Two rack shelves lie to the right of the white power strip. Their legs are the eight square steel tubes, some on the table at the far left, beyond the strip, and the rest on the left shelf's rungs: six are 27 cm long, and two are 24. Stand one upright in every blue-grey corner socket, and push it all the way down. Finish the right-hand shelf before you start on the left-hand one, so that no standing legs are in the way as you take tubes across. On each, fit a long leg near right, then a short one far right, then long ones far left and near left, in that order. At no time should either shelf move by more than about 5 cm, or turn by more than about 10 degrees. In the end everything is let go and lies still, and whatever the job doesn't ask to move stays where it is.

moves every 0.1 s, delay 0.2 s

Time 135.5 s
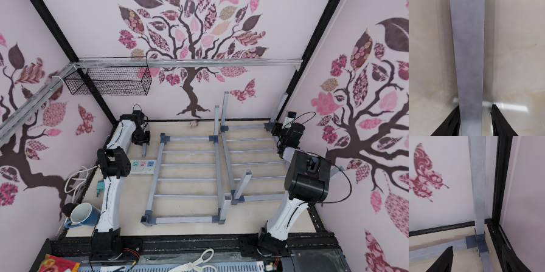C551 R602656403511517598599505488058 L402700394497599512599500517020

L500499502501500499481
L500501503501500499481
L500501503
L500501503
L501502502
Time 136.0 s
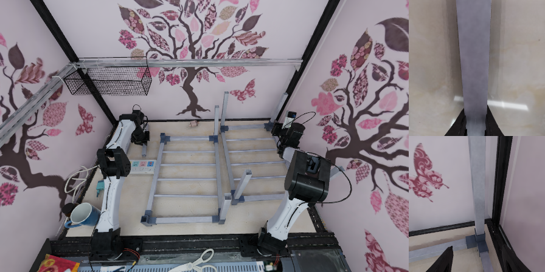C551 R602656403511517598599505488058 L402699393497599512598501517020

L501504501
L501504501
L501504501
L501502501
hold
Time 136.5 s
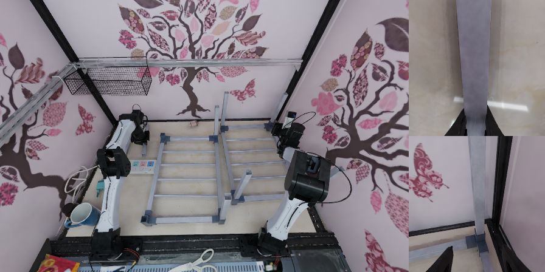C551 R602656403511517598599505488058 L402700394497599512598500517020

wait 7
L500491501502501501490
L500482503504501501490
L500471504506501501490
L500459506509500501490
L500448517516502501490
L500437527523504502490
L502420534529508504490
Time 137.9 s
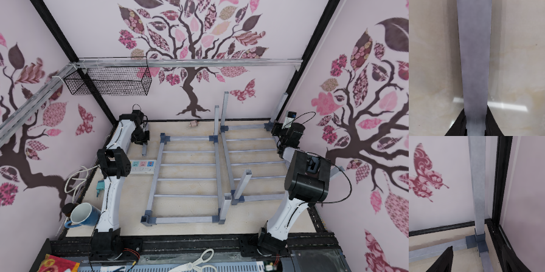C551 R602656403511517598599505488058 L402698395498599514598500517020

L503409536533511506490
L509413532535516508490
L514421524536519511490
L519429518537521513490
L524430519541522514490
